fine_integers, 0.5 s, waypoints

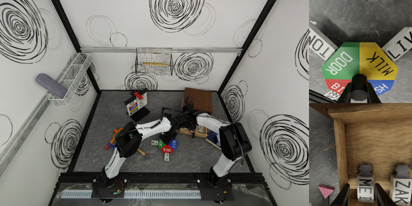R 347 -186 46, 31 2 -95, -25 -96 -10, 38. L 220 -40 68, -1 0 -100, 64 -77 0, 26. Camera -137 52 894, 64 -1 -77, 0 -100 1
34709,-18623,4580,-30145,4019,-4671,3784,22029,-3959,6812,-29570,-10609,117,2588

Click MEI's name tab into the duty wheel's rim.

34153,-18756,3278,-30135,3777,-4368,3663,22100,-3764,6512,-29572,-10570,7,1930
